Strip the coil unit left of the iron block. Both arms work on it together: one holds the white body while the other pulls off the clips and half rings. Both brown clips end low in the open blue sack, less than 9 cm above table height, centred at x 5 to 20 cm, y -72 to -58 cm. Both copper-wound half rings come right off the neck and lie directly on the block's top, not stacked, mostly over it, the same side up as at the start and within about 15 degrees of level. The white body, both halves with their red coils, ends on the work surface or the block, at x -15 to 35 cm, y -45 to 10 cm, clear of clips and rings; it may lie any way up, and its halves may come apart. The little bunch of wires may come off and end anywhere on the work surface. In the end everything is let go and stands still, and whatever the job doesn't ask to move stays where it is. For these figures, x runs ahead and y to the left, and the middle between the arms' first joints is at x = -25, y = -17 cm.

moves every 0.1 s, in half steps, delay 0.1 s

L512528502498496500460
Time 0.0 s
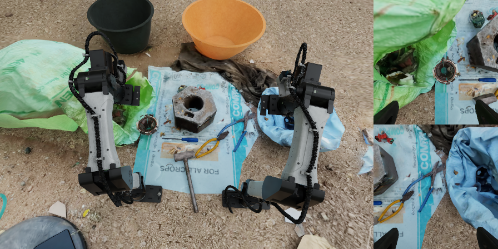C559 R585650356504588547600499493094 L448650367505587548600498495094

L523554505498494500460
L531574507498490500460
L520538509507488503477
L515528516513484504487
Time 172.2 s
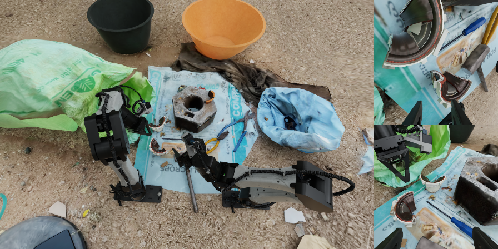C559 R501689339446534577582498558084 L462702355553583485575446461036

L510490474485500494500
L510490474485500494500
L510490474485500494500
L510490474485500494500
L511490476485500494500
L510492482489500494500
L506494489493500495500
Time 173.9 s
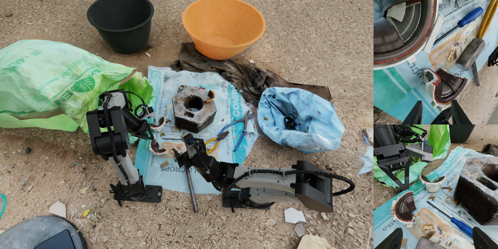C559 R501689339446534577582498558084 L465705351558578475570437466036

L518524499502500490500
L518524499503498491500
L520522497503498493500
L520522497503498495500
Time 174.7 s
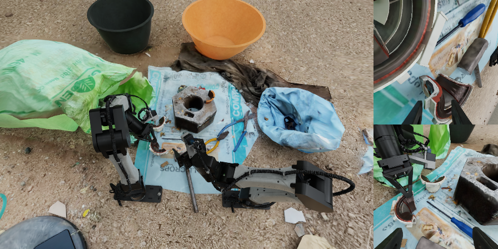C559 R501689339446534577582498558084 L468709350559576474567435464036

L508506501499494496500
L508506501499494496500
L508506501499494496500
L508506501499494496500
L508506501499494496500
L506504499
L504502501
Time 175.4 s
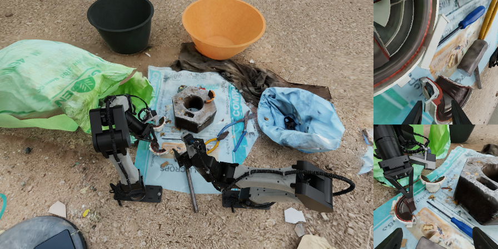C559 R501689339446534577582498558084 L469710350560576475567435465036

hold
hold
hold
hold
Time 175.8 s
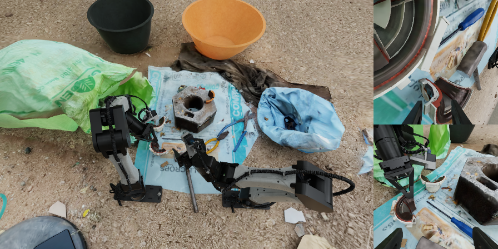C559 R501689339446534577582498558084 L469710351561575476567434466036

L500500498500500500465
L500500498500500500465
L500500498500500500486
L498502498500502500488
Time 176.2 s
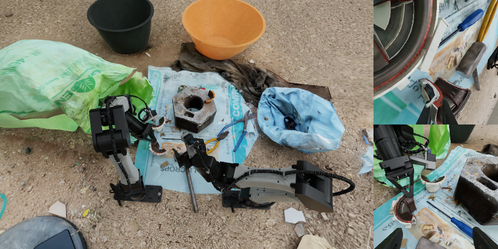C559 R501689339446534577582498558084 L469710351562575476567434467014

L498502498500502500488
L498502498500502500488
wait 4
L498484498
L498466498
L498454498496494501490
L497440496492484501490
L499436490488470500490
L500432484484456500490
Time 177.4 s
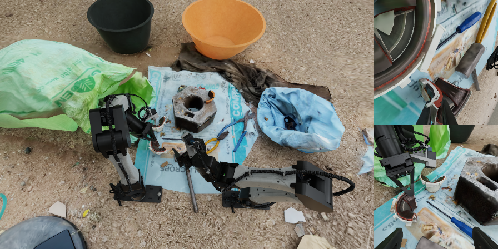C559 R501689339446534577582498558084 L469708351561575477569435468014

L501432480488446498490
L506438473487440494490
L512446470489438492490
L511450478493438491490
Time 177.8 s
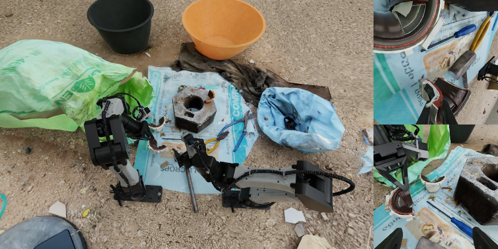C559 R501689339446534577582498558084 L467702348564576490575435488014

R485508492505506503500 L512452488497436492490
R469516484509512505500 L509452495501436492490
R458522478513520508500 L510454499501436492490
R461516482516526512500 L510456501503436491490
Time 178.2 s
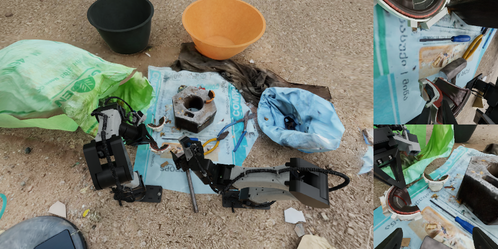C559 R497692336447535577581496558084 L468698344564577504576436508014

R464500489519532519500 L510458502503440491490
R465486495520534525500 L509460505505442491490
R470472500518530526500 L506466511505456491490
R472468502516528526500 L506472515505462491490
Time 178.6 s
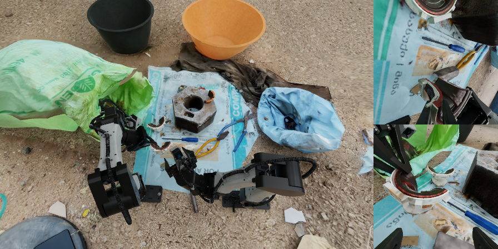C559 R492699332453530583585491552084 L469694342560577520572436528014

R478472499514526524500 L506478515507468493490
R477484495511522519500 L506480515509470495490
R481490495510520515500 L504478516512474496490
R488488498508516513500 L503478518512482496490
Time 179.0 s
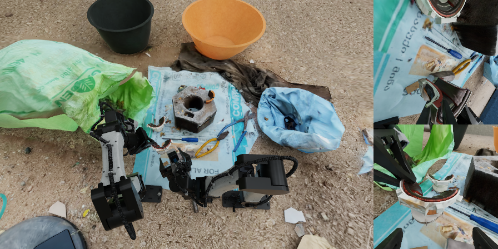C559 R487698331459521588590495543084 L470693340558577528565436541014

R492488501506514511500 L503480518512476498490
R496488503505510509500 L504482514512470498490
R496492501503508508500 L506480511512462500490
R496494501503506506500 L502480514512458502490
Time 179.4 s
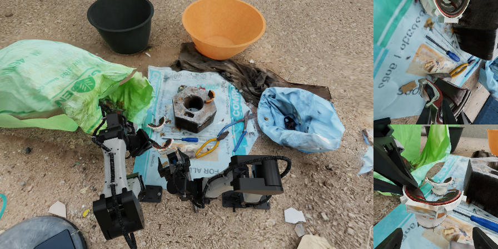C559 R487697331460518590591497541084 L472693339555576533560436547014

R496496499503506504500 L499480518512456502490
R496498499502506502500 L495480523512456502490
R498498498502506502500 L492478527514464500490
R496498499502506502500 L489476534516474500490
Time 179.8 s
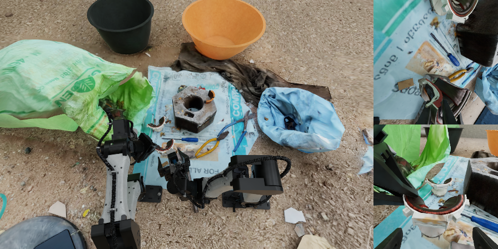C559 R487696331461518590591498540084 L473694337549578539554437556014

R496498499502506502500 L487474536518482501490
R496498499502506502500 L489474536518488501490
R496498499502506502500 L491472536521492503490
R496498499502506502500 L493472535521494503490
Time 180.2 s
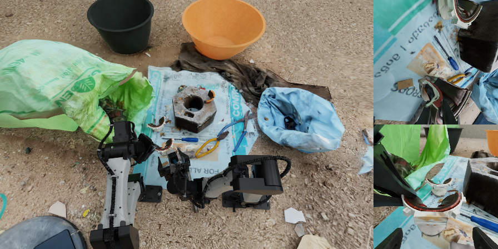C559 R487696331461518590592498540084 L473694337547578541550438561014

L493472535523494503490
L495472535523494503490
L495472535523494503490
L495472533523496503490
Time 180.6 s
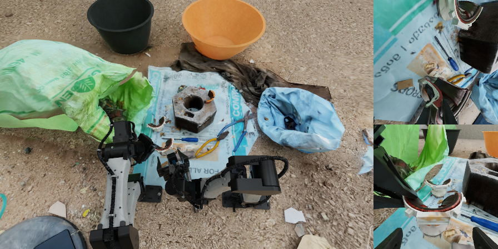C559 R486696331463517591593498538084 L473694337546578541549438561014

L493470533523496503490
L493470533523496503490
L493470533523496503490
L493470533523496503490
L493470533523496503490
L495470533523496503490
L495470533523496503490
L493470533523496503490
L493470533523496503490
L493470533523496503490
L493470533523496503490
L493470533523496503490
L495470533523496503490
L495470533523496503490
L493470533523496503490
R498500502500498500500 L493470533523496503490
R497500507502496502500 L493470533523496503490
R498500510 L493470533523496503490
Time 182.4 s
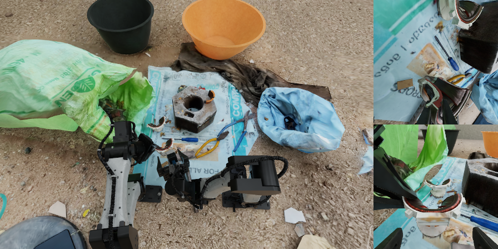C559 R486696331463516592593499538084 L473694337546578541549438562014

R498500512502494502500 L493470533523496503490
R498500514502494502500 L495470533523496503490
R500502516502494502500 L495470533523496503490
R503506518504494499500 L493470533523496503490
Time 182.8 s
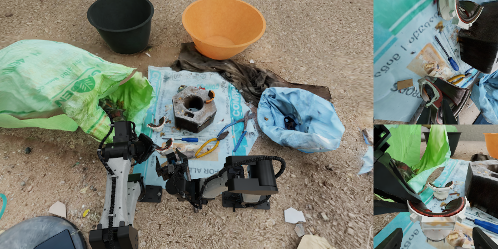C559 R485695331461514591592500539084 L473694337546578541549438562014

R505506518504492499500 L493470533523496503490
R508506513502494500500 L493470533523496503490
R507506509502494500500 L493470533523496503490
R507506505 L493470533523496503490
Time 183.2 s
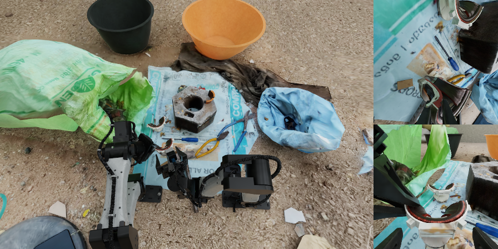C559 R484695333460512591591501540084 L473694337546578541549438562014

R509508505 L495470533523496503490
R509510507 L495470533523496503490
R509510507 L493470533523496503490
R509510507499496494500 L493470533523496503490
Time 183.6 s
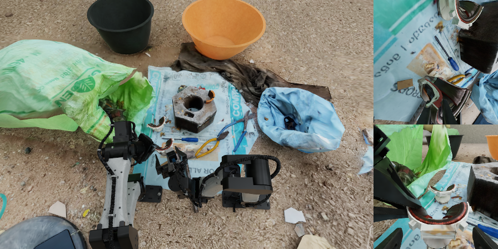C559 R484694333459512590591502541084 L473694337546578541549438562014

R511510506499498494500 L493470533523496503490
R511510506 L495470533523496503490
R511512506 L493470533523496503490
R511510506 L493470533523496503490
R511510506 L493470533523496503490
R511510506 L495470533523496503490
R511510506 L493470533523496503490
R511510506 L493470533523496503490
R511510504 L493470533523496503490
R507506503 L495470533523496503490
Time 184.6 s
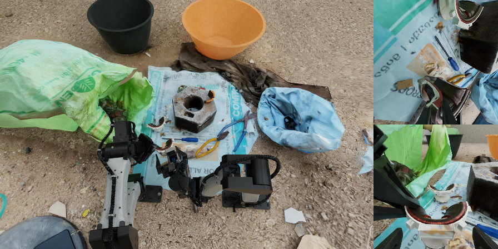C559 R485695334459512590591501541084 L473694337546578541549438562014

L493470533523496503490
L493470533523496503490
L493470533523496503490
L495470533523496503490
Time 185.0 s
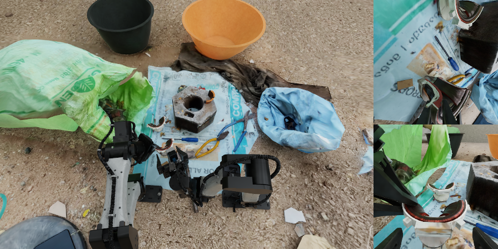C559 R485696334459513590591500542084 L473694337546578541549438562014

L495470533523496503490
L493470533523496503490
L493470533523496503490
L493470533523496503490
L493470533523496503490
L493470533516496502490
L495472533512498500490
L495470533512498500490
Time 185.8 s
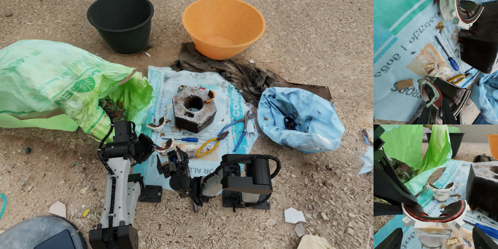C559 R485696334458513590591499542084 L473695337547579539549440563014

L495464533516498502490
L495458533523498503490
L495456533525498502490
L495456533525498502490
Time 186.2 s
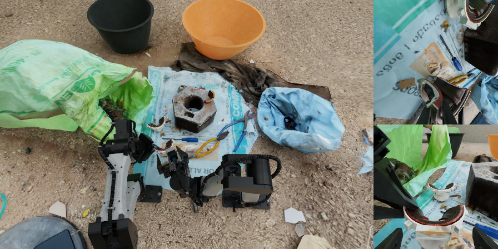C559 R485696334458513590591500542084 L473696337547580537549442565014

L495456533525498502490
L495456533525498502490
L495456533525498502490
L494462529521498503490
L496472525518498501490
L496484517512498500490
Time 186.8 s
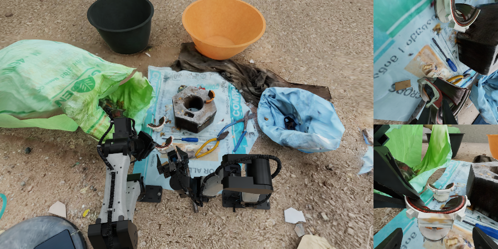C559 R485696334458513590591500542084 L472692339546578542549438561014

L498490512508498501490
L498492510508498501490
L498492510508498501490
L498492510506500501490
L498492510506500501490
L498492510506498501490
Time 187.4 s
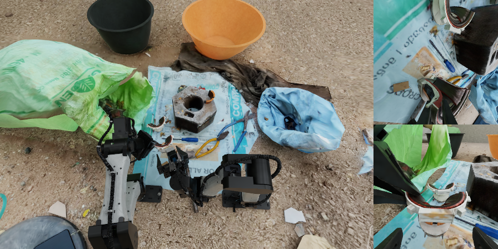C559 R485696334458513590591500542084 L472692340546578543549438561014

L498492510506498501490
L498492510506498501490
L498492510506498501490
L498492510506500501490
L498492510506498501490
L498492510506498501490
L498492510506498501490
L498492510506500501490
R492502513496500501500 L498492510506498501490
R484504527494500501500 L499494508
R477504536492500501500 L499494508
R465498536490500503500 L497494509
R462498530493498505500 L497494509
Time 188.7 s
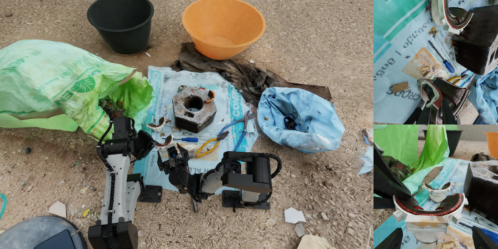C559 R485696339461516591592499540084 L472692340546578543549437560014

R464504528494496503500 L497494509
R469510525 L497494509
R471512523 L497496509
R470512519 L499496504
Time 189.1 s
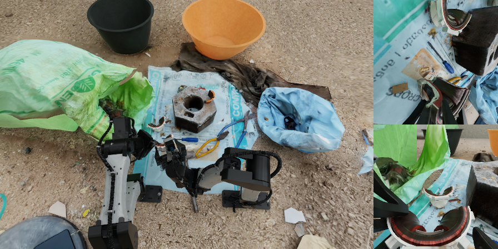C559 R483696343460517590592501540084 L472692340546577544549437560014

R470508517 L501496504
R472506516
R472504518
R474502518
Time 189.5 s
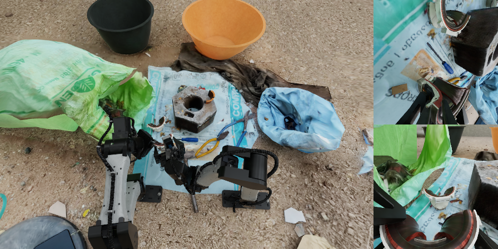C559 R482697345460518590591501541084 L472691341545577545549436559014

R476502514
R477500507
R479500505
R481500505
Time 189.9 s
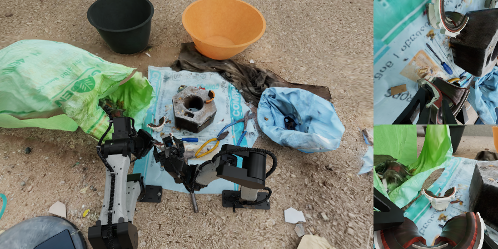C559 R481697347460519590591500541084 L472691341545577545549436560014

R481500505
R481500505
R481500505
R481500505
R482498503
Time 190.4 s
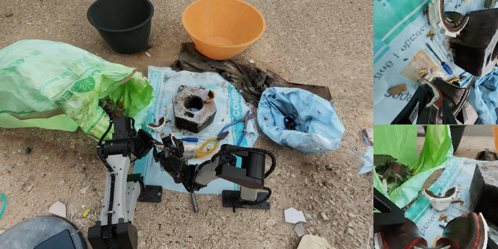C559 R480698347460519590591500541084 L472691341545577545549436560014

R490496501
R494496501
R496496501
R496496501
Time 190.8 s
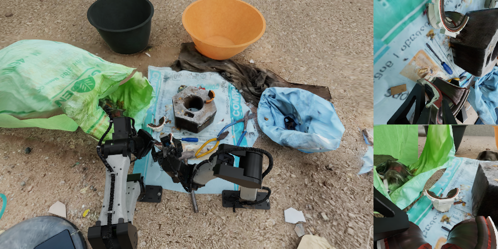C559 R479698347460519589591500541084 L472691341545577545549436559014

R496496501
R496496501
R498496498
hold
hold
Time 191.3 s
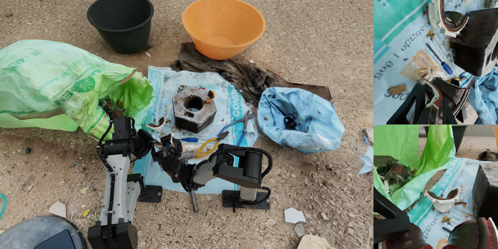C559 R479698347459518589591501541084 L472691341545577545549436559014

hold
R500498500500500502494
R500498500500500502494
R500498500500500502488
R500498500500500502488
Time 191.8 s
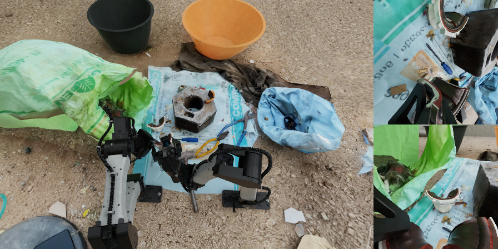C559 R479698348459519589591501542078 L472691341545577546549436559014

R500496498500500502488
R497494496501500504488 L502502498
R497494496500500502488 L502502498
R500494498500500502494 L502502498
